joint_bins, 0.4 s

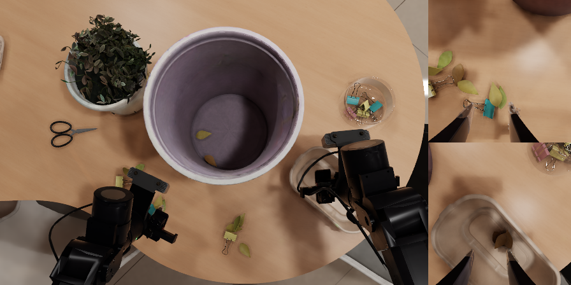R joints 16 130 121 -63 -2 10, 493 -159 82, 24 11 -97, 12 -99 -8, 38. L joints -12 109 77 -35 5 12, 424 209 55, 34 -16 -93, -39 -92 1, 38. Camera 452 13 857, 13 9 -99, 4 -100 -8

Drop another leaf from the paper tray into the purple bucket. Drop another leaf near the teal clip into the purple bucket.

128 128 128 128 129 128 112 128 129 128 128 128 128 111
